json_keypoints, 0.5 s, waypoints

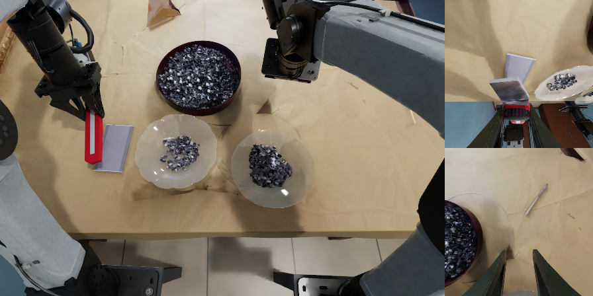R 442 -117 111, 49 -15 -86, -19 -98 6, 42. L 320 285 105, -31 -14 -94, 22 -97 7, 32. Camera 59 1 549, 40 3 -92, 4 -100 -2
{"right": {"points": [382.6, -99.4, 213.6, 447.9, -86.8, 109.0, 436.2, -147.4, 112.7]}, "left": {"points": [357.5, 301.9, 217.5, 326.1, 259.8, 106.5, 314.3, 310.7, 102.9]}}

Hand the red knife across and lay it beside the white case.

{"right": {"points": [437.9, -118.4, 197.5, 505.5, -128.0, 94.8, 477.3, -177.0, 96.4]}, "left": {"points": [357.7, 347.8, 189.4, 316.9, 320.8, 77.4, 315.3, 367.4, 76.4]}}
